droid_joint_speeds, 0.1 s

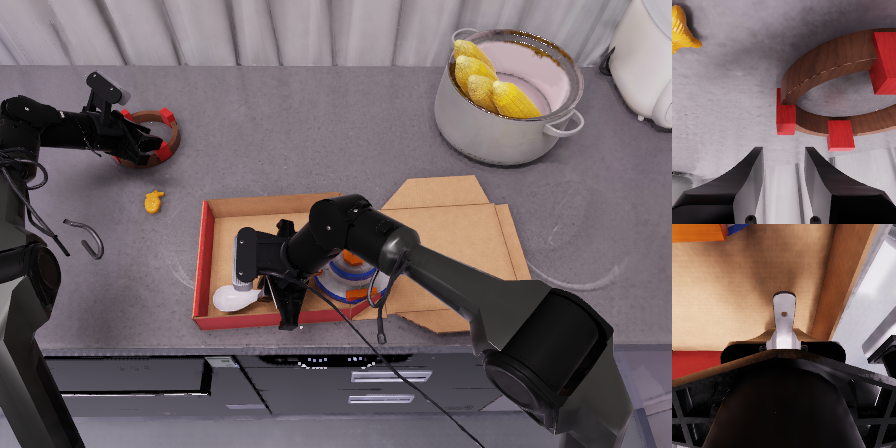R joints 44 115 -90 31 53 -65, 278 94 53, -2 51 -86, -100 -6 -1, 14. L joints 16 137 -125 -42 64 71, 575 321 70, 52 -49 -70, 69 73 0, 30. Camera -8 -2 711, 52 -2 -85, -3 -100 0

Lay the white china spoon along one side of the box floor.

[0.02, 0.10, -0.09, -0.06, 0.02, 0.03, 1.00, 0.00, 0.00, 0.00, 0.00, 0.00, 0.00, 0.65]
